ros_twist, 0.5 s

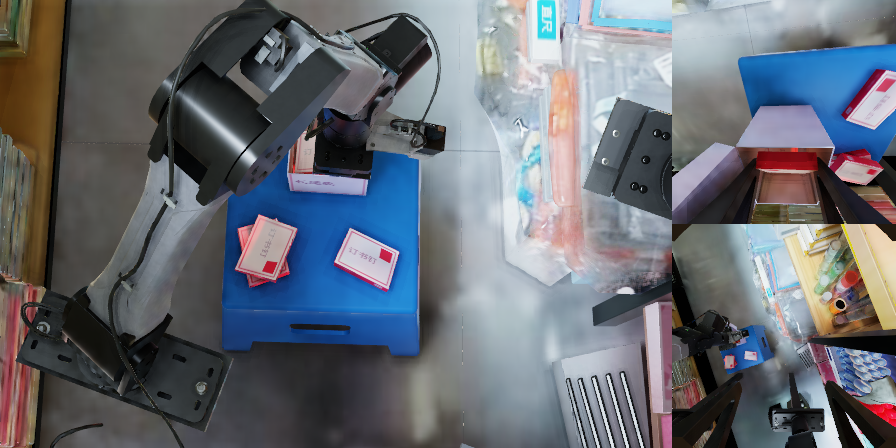R 277 -175 783, 46 0 -89, -1 -100 0, 92. L 334 108 353, 2 4 -100, -97 -25 -2, 57. Camera -9 0 1459, 22 7 -97, 34 -94 1

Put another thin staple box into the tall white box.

right_twist: {linear: {x: 0.000, y: 0.000, z: 0.000}, angular: {x: 0.00, y: 0.00, z: 0.00}}
right_gripper: {position: 0.092}
left_twist: {linear: {x: -0.002, y: 0.004, z: 0.026}, angular: {x: 0.02, y: -0.02, z: -0.02}}
left_gripper: {position: 0.072}
